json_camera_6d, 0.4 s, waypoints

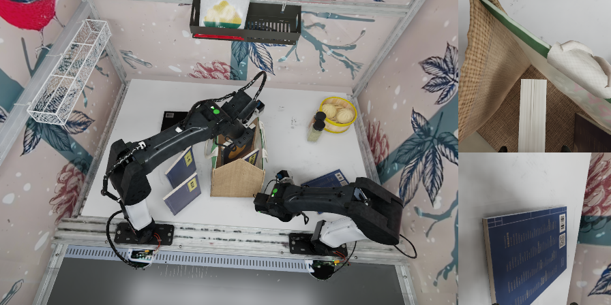R 284 149 855, 63 -17 76, 57 -55 -60, 44. L 49 -65 822, 32 8 94, 67 68 -29, 34. Camera 889, 3 -49 -87
{"right": {"position": [0.284, 0.149, 0.855], "rotation": [-0.519, -0.816, 0.253, 0.574, -0.552, -0.604], "gripper": 0.044}, "left": {"position": [0.049, -0.065, 0.822], "rotation": [0.668, -0.725, -0.168, 0.669, 0.684, -0.290], "gripper": 0.034}}

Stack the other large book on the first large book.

{"right": {"position": [0.284, 0.149, 0.855], "rotation": [-0.520, -0.816, 0.254, 0.573, -0.553, -0.604], "gripper": 0.044}, "left": {"position": [0.048, -0.058, 0.830], "rotation": [0.676, -0.721, -0.149, 0.663, 0.684, -0.303], "gripper": 0.034}}
